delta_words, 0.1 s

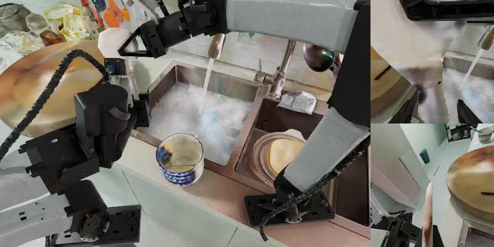R -138 254 419, -94 31 -13, -1 36 93, 8. L -131 344 386, 7 21 97, 100 -1 -7, 55. Camera 722, -3 77 64, 100 3 0

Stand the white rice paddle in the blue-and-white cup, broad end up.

R down 1 away 9 cw 4 tipright 1 close 8 L left 2 down 2 ccw 1 open 1
